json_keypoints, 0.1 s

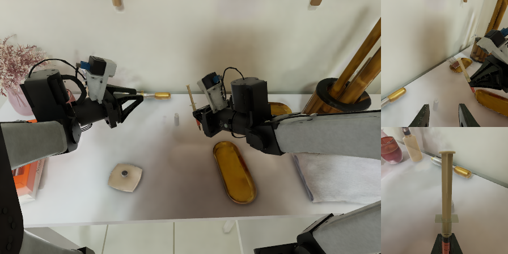R 366 -32 129, 69 56 -46, 58 -81 -11, 9. L 372 130 202, 49 -86 -11, -85 -50 12, 34. Camera -45 57 558, 64 -11 -76, -13 -99 4
{"right": {"points": [283.8, -99.0, 184.3, 358.0, -20.0, 130.8, 374.8, -43.2, 127.5]}, "left": {"points": [312.4, 233.1, 215.9, 348.8, 116.1, 205.5, 394.5, 143.1, 199.1]}}

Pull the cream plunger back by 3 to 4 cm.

{"right": {"points": [261.8, -105.0, 199.6, 339.8, -36.3, 138.9, 350.2, -53.2, 136.3]}, "left": {"points": [310.2, 233.1, 212.4, 346.2, 116.0, 201.7, 392.5, 143.4, 194.8]}}
